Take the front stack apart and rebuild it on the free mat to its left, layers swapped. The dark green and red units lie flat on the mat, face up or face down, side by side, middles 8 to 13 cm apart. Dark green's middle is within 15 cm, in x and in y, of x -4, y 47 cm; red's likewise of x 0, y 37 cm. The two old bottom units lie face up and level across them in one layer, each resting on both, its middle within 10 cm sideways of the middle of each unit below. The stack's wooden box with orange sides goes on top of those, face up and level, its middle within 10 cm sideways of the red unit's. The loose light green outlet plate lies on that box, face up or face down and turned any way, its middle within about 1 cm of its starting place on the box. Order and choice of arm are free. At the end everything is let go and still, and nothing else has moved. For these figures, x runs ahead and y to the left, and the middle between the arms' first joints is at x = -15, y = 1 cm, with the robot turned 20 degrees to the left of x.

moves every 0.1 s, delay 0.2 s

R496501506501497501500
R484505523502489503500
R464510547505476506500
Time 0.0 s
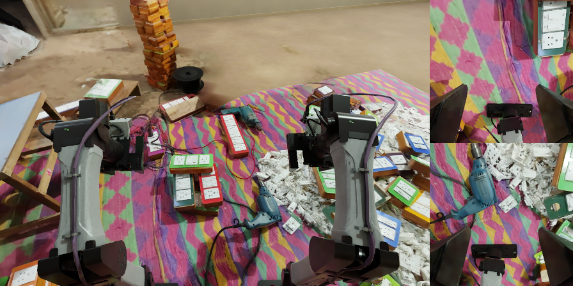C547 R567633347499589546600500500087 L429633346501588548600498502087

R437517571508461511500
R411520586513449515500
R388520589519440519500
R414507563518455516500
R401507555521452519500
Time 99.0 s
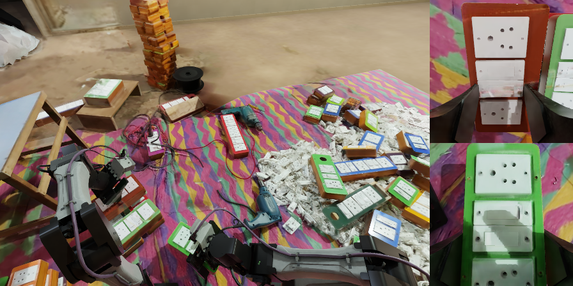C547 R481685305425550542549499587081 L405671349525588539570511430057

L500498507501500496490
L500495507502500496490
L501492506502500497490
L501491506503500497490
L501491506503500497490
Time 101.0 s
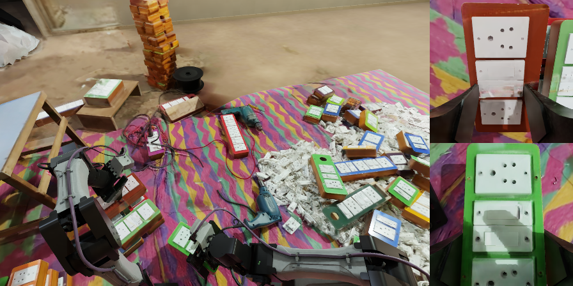C547 R481685305425550542549499587081 L405671351528588539570509429057

hold
L499504498498500497490
L498508497497500495490
L498513495495500494490
L499515494495501493490
L500513495496501495490
L501511496497501496490
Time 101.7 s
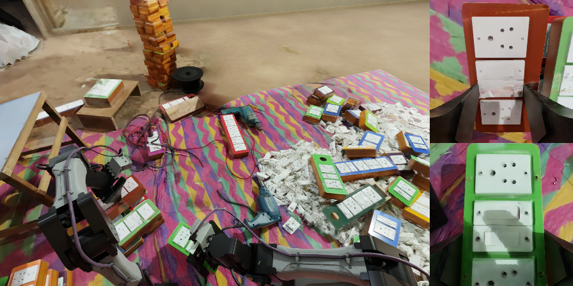C547 R481685305425550542549499587081 L404674351532588536571503430057

L502509497498501497490
L503510498
L503513497
L504515497
L504519497
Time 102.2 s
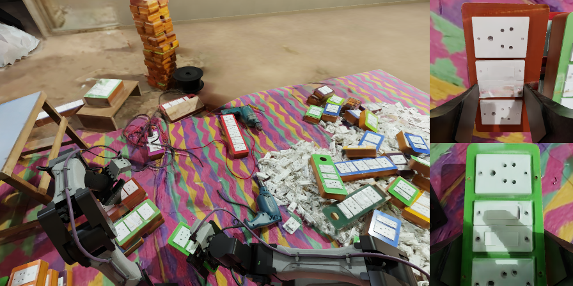C547 R481685305425550542549499587081 L403678351535587534570499429057

L503521498
L502517499500500499514
L501513500501500500514
L501512499500500500513
L501511497
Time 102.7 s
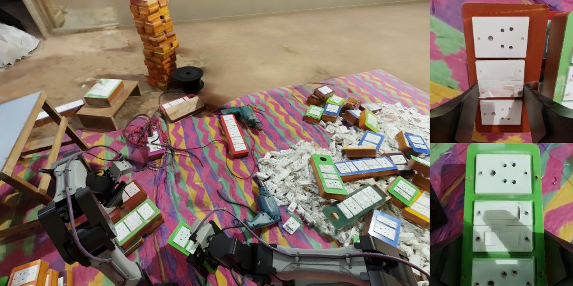C547 R481685305425550542549499587081 L404680350536587533570498429063

L501511497
L502511496
L502511496
L502500496
L502489496
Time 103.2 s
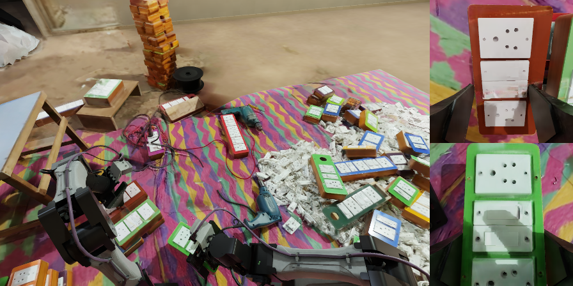C547 R481685305425550542549499587081 L404681351536587534570499429069

R498490501 L502476495504500503500
R497479501 L503466493509500507500
R485473507501501500490 L501464485512499509500
R473468512501502502490 L497463480513498510500
R468473515501503501490 L494473478511497509500
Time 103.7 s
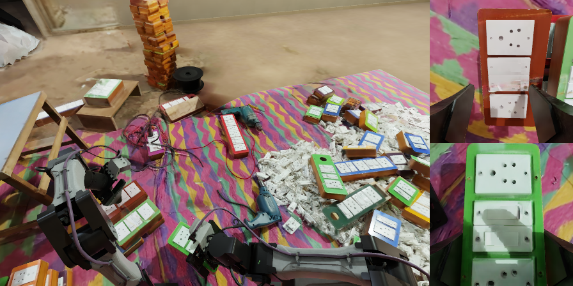C547 R480683305425551542549499587081 L403674352532586540570507429069

R467483518500504500490 L491486478506494507500
R466486521500506500490 L490493478504490506500
R464486524501507501490 L488494478503487505500
R473487519501506502490 L491497483502490505500
R472485520501507503490 L484494482502488506500
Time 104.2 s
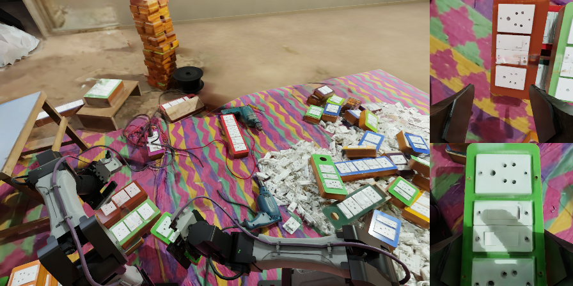C547 R467675310425550544550499586081 L399662344520582553574523436069

R469483522501508504490 L479494477502486506500
R460480526501508504490 L472492470502483507500
R471484521500507504490 L479495477501486506500
R472486521500507504490 L481495477501487506500
R471487521500508503490 L479495475501486506500
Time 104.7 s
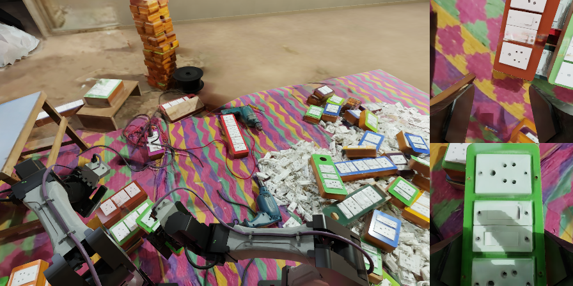C547 R454671316427549548554499584081 L392657336508580560581529449069

R463486525500509503490 L473492469502483507500
R473490520500507502490 L480495476501487506500
R476492521500507501490 L482494479501488506500
R475493522499508500490 L480493479502487507500
R466492525499509500490 L475490473502485508500
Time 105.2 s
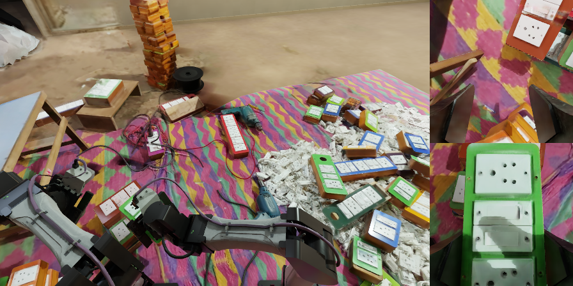C547 R441665322427545552558500581081 L385652327495578562586535464069

R476495520499508500490 L481491480502488507500
R478498520499508499490 L484493486502491506500
R476501522499510499490 L486493490502492506500
R468500525499511499490 L485491489502492507500
R478502521499509499490 L487491492502493507500
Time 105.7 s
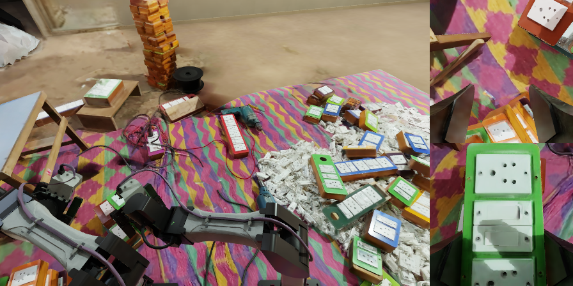C547 R429661328429543556562502578081 L379650320485577562589538475069

R485512518498507496490 L490492496502495506500
R489518516498506494490 L492493499501496506500
R487521516498505494490 L492494499501497506500
R490523515498504493490 L492494499501497506500
R494521513498504494490 L492494499501497506500
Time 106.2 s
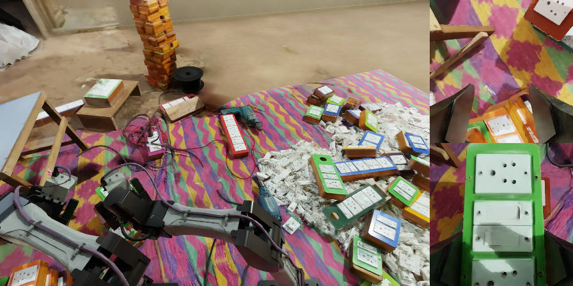C547 R419660333432542560566502575081 L378650317481576562590539479069

R497517511498504495490 L492494499501497506500
R500515509498504496490 L492494499501497506500
R501515508499503496490 L492494499501497506500
R501516508499503496490 L494496499501497505500
R501517508499503496490 L496499498500498503500
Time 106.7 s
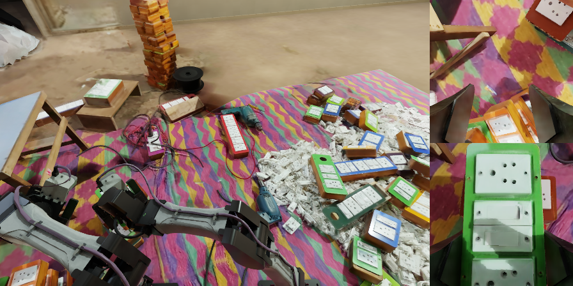C547 R415666335434547559567500574081 L377649318480575563589540480069

R501517508499503496490 L497503498
R501513508499503496490 L498507498
R502510508499503497490 L498507497
R502508508499503498490 L499507497
R502507508499503498490 L499507497498498498500
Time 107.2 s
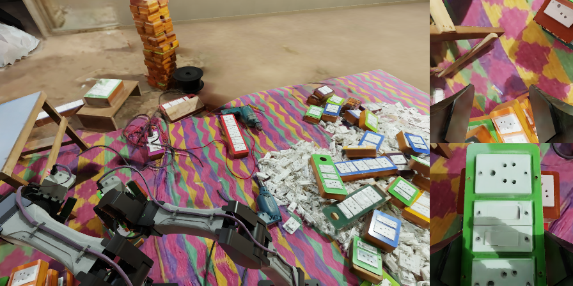C547 R415669335436549559567498574081 L376646318476573564588545482069

R502507507499503498490 L499507498
R502507507499503498490 L499507497
R502507507499503498490 L499507498
R502507507499503498490 L499507498
R502507507499503498490 L499507498
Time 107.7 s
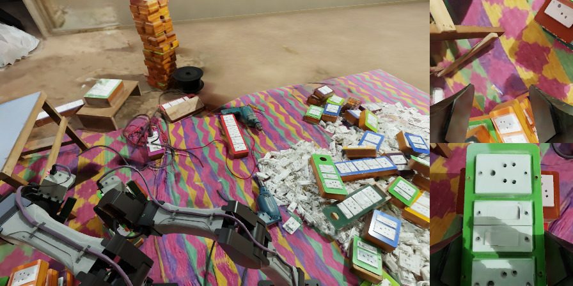C547 R415670335436549559567498574081 L376646318476573564588545482069

R502507506500503498490 L499507498
R502506504500503498490 L499507498
R502504502 L499507498
L500506499
L500506500
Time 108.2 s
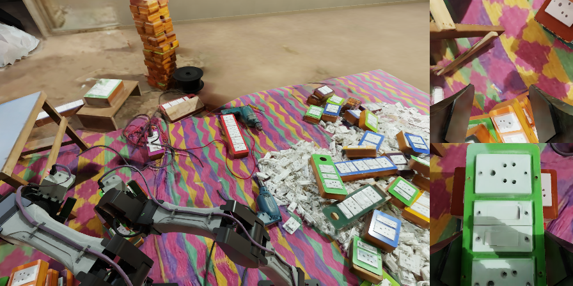C547 R415671337438550560568498573081 L376646318475573563588544483069

L500505500
L500505500
L500504500
L500504500
L500504500
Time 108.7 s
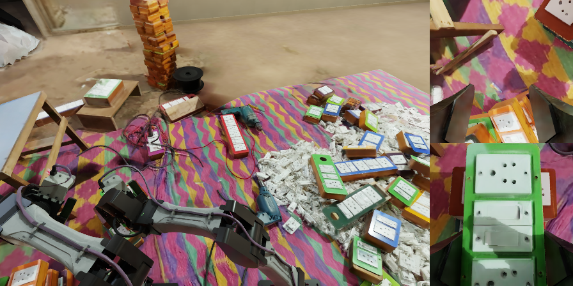C547 R416671337439550561569497572081 L376647317475574563588544483069

L500504500
L500504500
L500504500
L500503501
L500502501
hold
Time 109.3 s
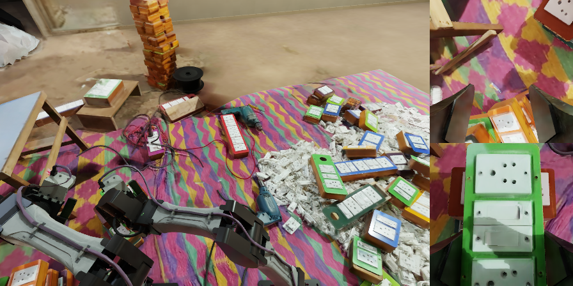C547 R416671337439550561570497572081 L376648317476574563588544483069

hold
R499507500499499499490
R499513499499499498490
R499519499499499497490
R499521499499499497490
R499518499499499497490
R499515499
R499513499499499498490
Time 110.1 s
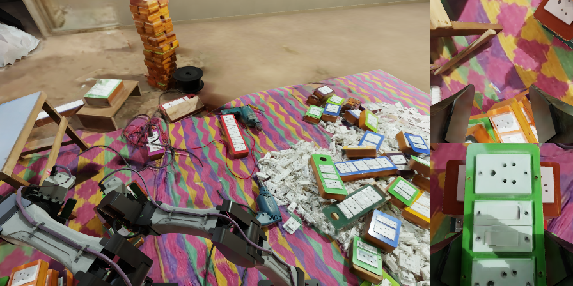C547 R415676337440553561569496572081 L376648317476574562589543483069

R499512499
R500513499499499498490
R500517499
R500521499499499497490
R500524499498499496490
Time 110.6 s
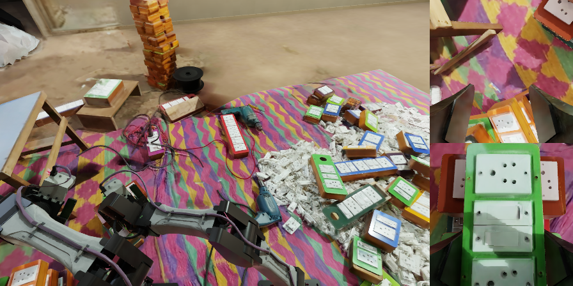C547 R415678338441554561569495572081 L376648317476574562589543483069

R501524499498499495490
R502523498498499495490
R503523497498499495514
R504522497498499495506
R504522497498499495505
